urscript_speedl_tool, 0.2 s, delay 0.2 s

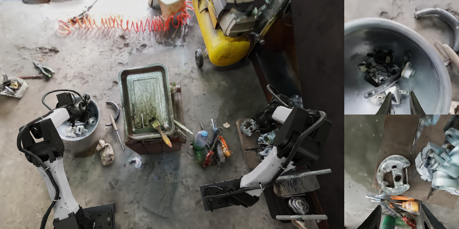R 445 918 251, 18 98 6, 40 -1 -92, 52. L -502 1014 340, -5 96 29, 93 15 -33, 24. Camera 1156, 0 95 32, 100 0 0

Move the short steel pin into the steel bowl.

speedl(in_tool([0.000, 0.000, 0.000, 0.00, 0.00, 0.00]), a=5) # right
rq_move(113) # right
speedl(in_tool([0.069, 0.081, -0.211, -0.02, -0.07, -0.22]), a=5) # left
rq_move(190) # left
